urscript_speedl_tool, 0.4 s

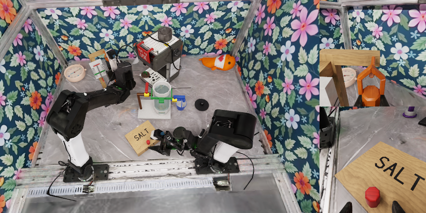R -46 816 298, -91 38 16, 19 3 98, 43. L -254 613 637, -62 0 79, 79 1 62, 16. Camera 875, -1 85 53, 100 1 0

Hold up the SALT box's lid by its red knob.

speedl(in_tool([-0.016, 0.001, 0.021, 0.00, 0.02, -0.01]), a=5) # right
rq_move(132) # right
speedl(in_tool([0.005, -0.003, 0.018, 0.01, 0.01, -0.04]), a=5) # left
rq_move(255) # left
